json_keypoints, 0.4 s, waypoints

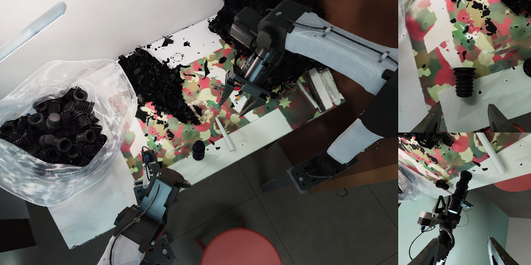R 241 -99 180, -28 65 -71, -69 -65 -32, 59. L 181 154 59, 52 -15 -84, -27 -96 1, 57. Camera 51 91 798, 26 -13 -96, -45 -89 0
{"right": {"points": [275.1, -176.9, 265.1, 268.2, -73.6, 192.7, 213.8, -124.5, 167.9]}, "left": {"points": [118.4, 171.9, 159.8, 170.5, 116.7, 59.3, 191.0, 190.6, 58.6]}}

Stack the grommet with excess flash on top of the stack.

{"right": {"points": [275.2, -177.0, 264.9, 268.4, -73.7, 192.6, 214.0, -124.4, 167.8]}, "left": {"points": [144.9, 164.9, 121.8, 194.7, 110.6, 19.5, 215.8, 185.1, 19.5]}}
